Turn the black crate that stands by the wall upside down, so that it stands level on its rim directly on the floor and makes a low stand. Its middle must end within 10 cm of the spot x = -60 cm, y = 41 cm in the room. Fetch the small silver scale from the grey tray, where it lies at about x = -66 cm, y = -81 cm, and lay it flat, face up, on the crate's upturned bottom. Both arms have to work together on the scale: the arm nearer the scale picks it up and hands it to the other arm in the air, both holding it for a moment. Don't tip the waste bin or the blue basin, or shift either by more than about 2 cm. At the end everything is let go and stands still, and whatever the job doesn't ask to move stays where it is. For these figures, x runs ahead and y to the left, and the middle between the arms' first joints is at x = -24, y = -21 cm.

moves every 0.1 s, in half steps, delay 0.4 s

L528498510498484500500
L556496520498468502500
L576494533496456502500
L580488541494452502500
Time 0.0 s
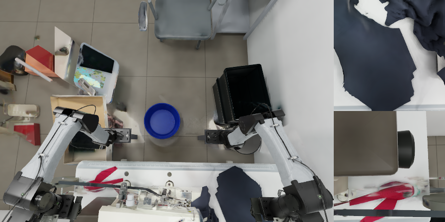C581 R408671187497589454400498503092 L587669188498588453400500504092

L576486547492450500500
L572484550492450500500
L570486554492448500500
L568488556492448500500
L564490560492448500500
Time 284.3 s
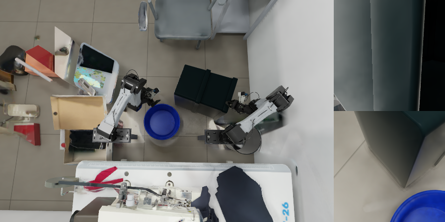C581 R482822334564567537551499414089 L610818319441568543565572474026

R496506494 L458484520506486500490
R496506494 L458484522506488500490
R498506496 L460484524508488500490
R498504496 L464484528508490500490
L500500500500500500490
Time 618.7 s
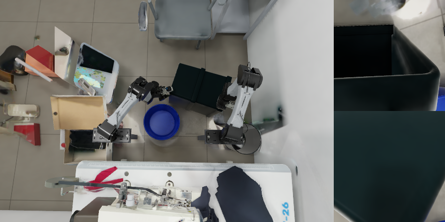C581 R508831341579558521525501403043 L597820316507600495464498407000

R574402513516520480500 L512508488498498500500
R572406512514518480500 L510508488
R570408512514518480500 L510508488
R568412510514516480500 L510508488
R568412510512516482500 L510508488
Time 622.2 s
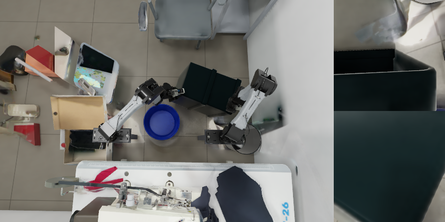C581 R526815336578558525522512403043 L615820310513599494463499407000

R520474506 L492518488498498506500
R518474508 L492518488498498506500
R518476506 L490518488498498506500
R518476508 L490518488498498506500
R516476508 L490518488498498506500
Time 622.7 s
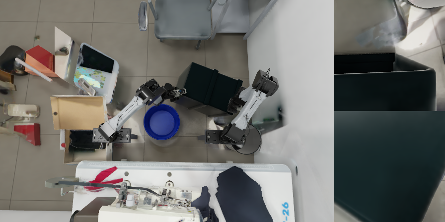C581 R529813335578557525521513403043 L618820310515599493463499407000

R518476506 L490518488498498506500
R518476506 L490518488498498506500
R518476508 L490518488500498506500
R518474508 L490518488500498506500
R518474508 L490518488498498506500
R518474508 L488518488498500506500
R518474508 L490518488500500506500
R524474500502504494500 L494518490498496506500
R530472494504508492500 L500518490496494506500
R534470492504506494500 L506518488496494504500
R538468490504506496500 L508520488498496506500
R540468490504506496500 L510520486498498506500
R540466488502506498500 L510520484498498506500
R540468488 L510520486500496506500
R538470490502504500500 L508520486500496508500
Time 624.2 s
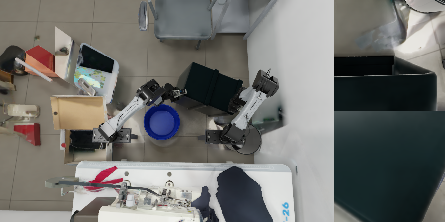C581 R530812335578557525521514403043 L619820309516598492465498406000

R536474490 L506520484500496508500
R534474490 L506520486500496508500
R534476490500502502500 L504520486500496508500
R534476488 L504520486500496508500
R536476488 L504520486500496508500
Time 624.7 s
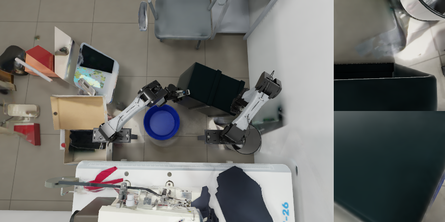C581 R535809333579556526520517404043 L625821308518598491465498406000

R536478488500502500500 L502520486500496508500
R536480488 L502520486502496508500
R538478488500504502500 L500520486502496510500
R538480488 L500522484500496510500
R538480488500504502500 L500522486500496510500
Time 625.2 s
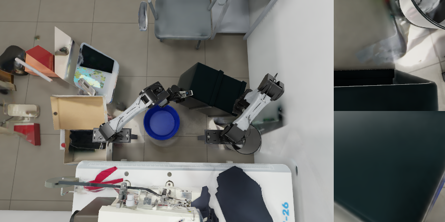C581 R539806332577557528520519404043 L629822307520598491465498406000

R536484488 L500520486500496510500
R534486488500502502500 L498520486502496510500
R532488488 L498520486502496510500
R530490490500502502500 L496520486502496510500
R532490490 L496520488502496510500
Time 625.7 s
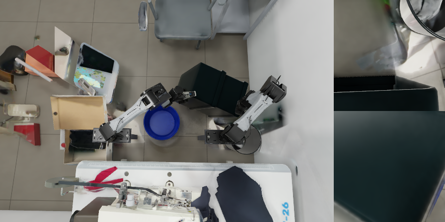C581 R543804331576558528519521404043 L634823305521597490464498407000

R532492490498502504500 L496520488502496512500
R532492488 L496520488502496512500
R530492490500500504500 L494520490502494512500
R526496490 L494518492502494510500
R526498490 L494518492502494510500
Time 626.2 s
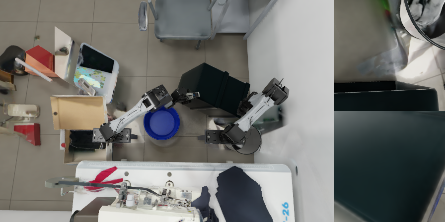C581 R549801329576558529518524405043 L638825304522597490464499407000

R518500494 L486516494502494512500
R516502494498500504500 L486516494504494512500
R514504494 L484516494504494512500
R516502494 L484516494504494512500
R516504494 L484516494502496514500
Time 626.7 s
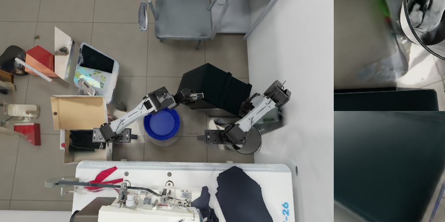C581 R554799327576558529517526405043 L642826302523597490464499407000

R516504494498500504500 L484516494502494514500
R516504494 L486516496504494512500
R510506496 L482514496504494512500
R504510498496500504500 L476512498504494512500
R498512498496500504500 L474512498504496512500
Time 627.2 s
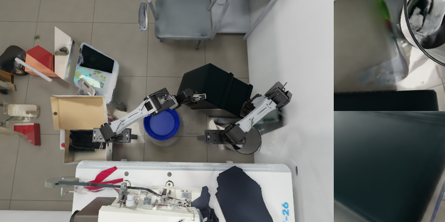C581 R558797326576558530516527405043 L645827302524597489464499407000

R498512500496500504500 L472512498504496514500
R498512500496500504500 L472512498504496514500
R498512500496500504500 L472512498504496512500
R496512500496500504500 L474510500504496512500
R496512500496500504500 L474510498504496512500
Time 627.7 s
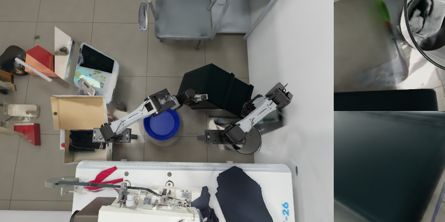C581 R560796326576558530516528405043 L647828301524597489464499407000

R496512500496500504500 L476510498502498510500
R496512500496498504500 L474510498502498510500
R494512500496498504500 L476510498502498510500
R494512500496498504500 L474510498502498510500
R494512500496498504500 L476510498502498510500
R494512500496498504500 L476510498502498510500
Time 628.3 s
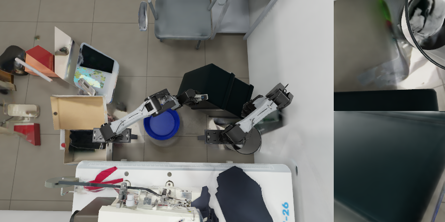C581 R560796325576558530516528405043 L647828301523597491464499407000

R494512500496498504500 L476510498502498510500
R494512500496498504500 L476510498502498510500
R494514500496498504500 L490498498500496508500
R494512500496498504500 L506490498500496506500
R494514500496498504500 L492478502502496508500
R494514500496498504500 L474468510504498510500
R494514500496498504500 L464464516504498512500
R494514500496498504500 L462464524506500510500
R494514500496498504500 L478470528506500506500
R494514500496498504500 L482484530508502504500
R494514500496498504500 L484496528508502504500
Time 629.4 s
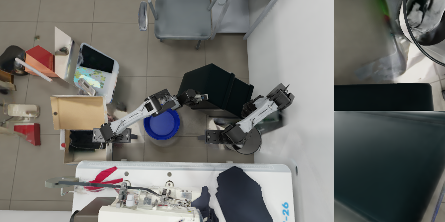C581 R560796325576558530516528405043 L645827300518598491466497406000

R494514500496498504500 L484496528508502504500
R494512500496498504500 L484504526508500504500
R494514500496498504500 L486510524508500504500
R494514500496498504500 L486510524508498504500
R494514500496500504500 L490512522508498504500
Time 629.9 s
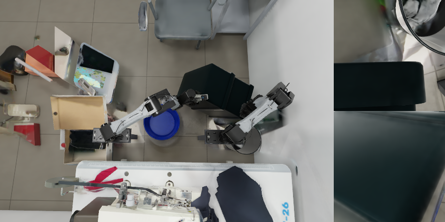C581 R560796325576558530516528405043 L641825300514599490466496406000

R492514500496498504500 L492514520506498504500
R492514500496498504500 L496518518506498504500
R492514502496498504500 L498518516508500504500
R490514502496498504500 L494516514508500506500
R490514502496498504500 L486516512506498508500
R488516502496498504500 L486514512506498508500
R488516502496498504500 L484514512506498506500
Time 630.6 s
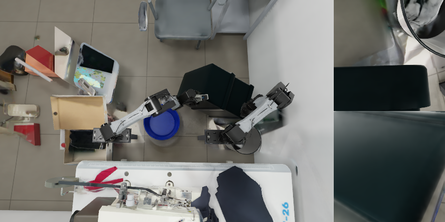C581 R561796325576558529516528405043 L643826301516598490465496406000

R488516502496498504500 L484514512506498506500
R488516502496498504500 L482514510506498508500
R488516502496498504500 L482514510506498508500
R488516502 L484514510506498506500
R486516502496498504500 L484514512506498506500
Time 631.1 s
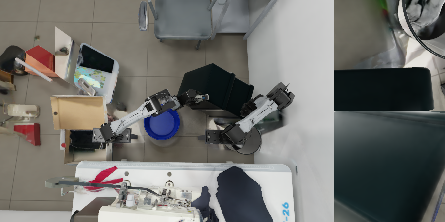C581 R561796325576558529515528405043 L644826301516598491465497406000

R486516502496498504500 L482514510506498508500
R486516502496498504500 L482514510506498508500
R486516502496498504500 L482514510506498508500
R486516502496498504500 L482514512506498506500
R488516502 L496500508506498506500
R488514502 L506486502504498506500
R488514502 L492474508506498508500
R488514502 L476462516508498510500
R488514502 L468458522508498510500
R488516502 L472460528508498508500
R488514502 L486468532508500504500
R488514502 L492478532508502502500
R488516502 L492488530508502502500
R488514502 L492490530508500502500
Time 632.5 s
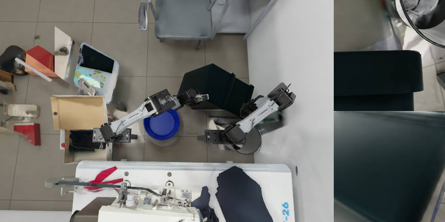C581 R561796325576558529515527405043 L639824300508599492466496406000

R488514502 L488496528506500502500
R488514502 L488500528506500502500
R488514502 L486504528506500502500
R488514502 L486508526508500504500
R488514502 L484514526508500504500
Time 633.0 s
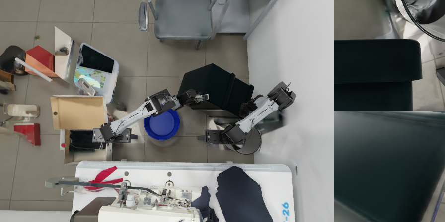C581 R561796325576558529515527405043 L638823301507600493466495406000

R488514502 L484514526508500504500
R488514502 L482514524506500506500
R488516502 L480512522506500506500
R488514502 L480512522508498506500
R488514502 L480512522508498506500
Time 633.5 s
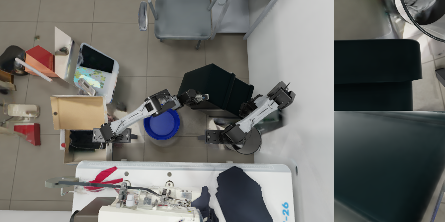C581 R561796325576558529515527405043 L637823301507599492466495406000

R488514502 L480512522508498506500
R488516502 L480512522508498506500
R488516502 L480512522508498506500
R488514502 L480512522508498506500
R488514502 L480512522508498506500
R488514502 L480512522508498506500
R488514502 L480512522508498506500
R488514502 L480512522508498506500
R488514502 L496472514508486506505
R488514502 L512432506508474508505
R488514502 L514406522510460508509
R488514502 L530392544512452500509
R488514502 L549396572514448488513
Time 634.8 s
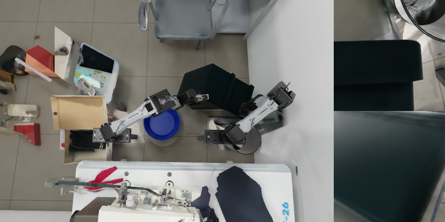C581 R561796325576558529515527405043 L638824301507599492466495406000

R490510506 L545402584514446484509
R492508508 L523414586510446486514
R494506510 L511420590510444486510
R494504510 L509422594510446486515
R496498516506496498500 L513420602512448484510
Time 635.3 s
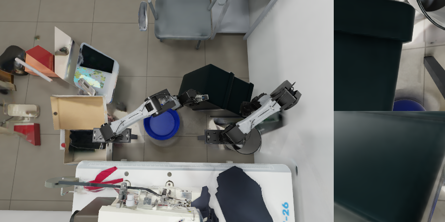C581 R560797324575560527514525404043 L633812303495600496490496401013

R500492520506496496500 L527432588514464482505
R504484522508496494500 L527430592516466482510
R510474526508496492500 L517426592514464484510
R500486522506494498500 L519430590514468482505
R492498514504496504500 L515426602516466480510
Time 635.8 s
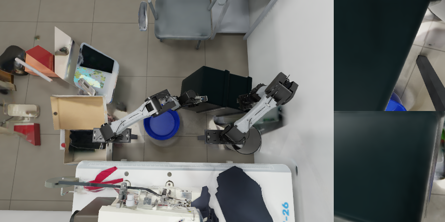C581 R558801322573563525513523404043 L625804314491600496524498403034

R494498510 L509422604516466482510
R494498508 L505424600516468484505
R496498506 L501422608518466484510
R496496504 L497420608518468484509
R498494504 L491416610520466484505
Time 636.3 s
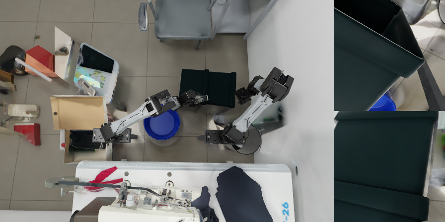C581 R561798323576559527514525404042 L619798323489599496544501410050

R498494504 L487414614520468484508
R498496504 L485414614520468484508
L481414614522470486500
R496504498 L497424594522478486500
R496504496 L493424594522480486508
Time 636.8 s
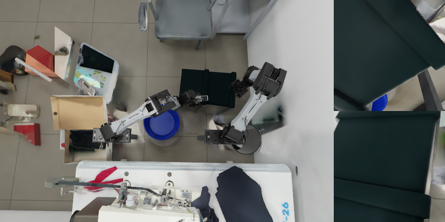C581 R560798324575560528514526405042 L611792334488599494563503422063

R496504496 L487422596520478486508
L473416608520472486500
L485426596522478488500
L481436592522478488507
L475442586518476490507
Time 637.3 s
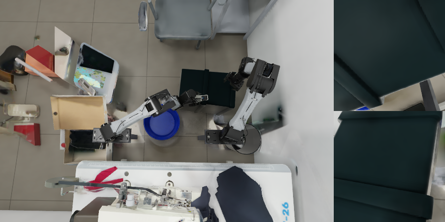C581 R560798324575560528514526405042 L603787344487599494575506434074

L463444598518470490500
L451474594516466492500
L454506572512468492500
L462524550508474492500
L476516540508480492500
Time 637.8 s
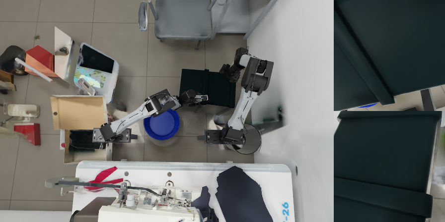C581 R560798324575560528514526405042 L594780356487599497584509447082

L494508542512488492500
L504502542512494492500
L510502540512496490500
L510500538512498490500
L512496538514498490500
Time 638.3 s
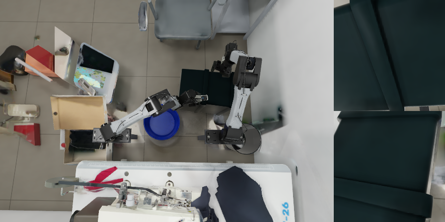C581 R560798324575560528514526405042 L584786363486599496592511463082

L512494540514498490500
L514494540514498490500
L514494538512498490500
L514490538512498490500
L512488540514498490500
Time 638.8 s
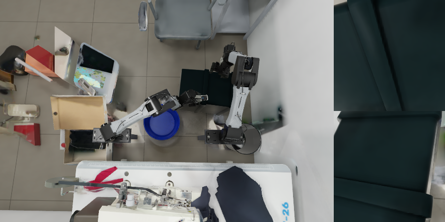C581 R560798324575560528514526405042 L583790363486599495593512464082

L514482542514500490500
L512480540514500490500
L512480538512500490500
L512480538512500490500
L512478536512500490500
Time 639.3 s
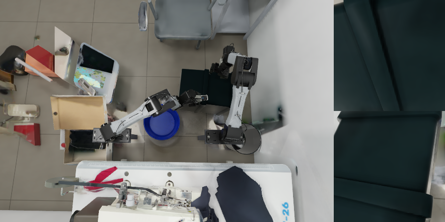C581 R560798324575560528514526405042 L583793363486599495593512465082

L512478538512500490500
L512478534512500490500
L510482526508500492500
L508484514504500494500
L506484512
L504486506
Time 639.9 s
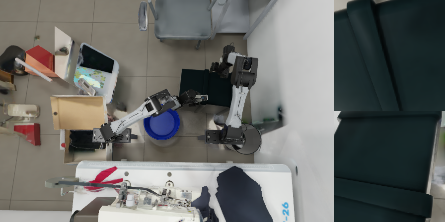C581 R560798324575560528514526405042 L583793366486599498593512465082

L500488506
L500488506
L500488506
L500488506
L500488506
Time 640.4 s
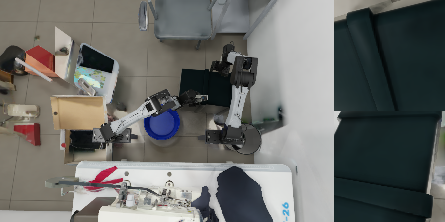C581 R560798324575560528514526405042 L585793367490599500594510466082

L500490506
L500494504
hold
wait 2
R472496504496498498514 L516500488498510500495
R442488508494496498500 L532500478498522500495
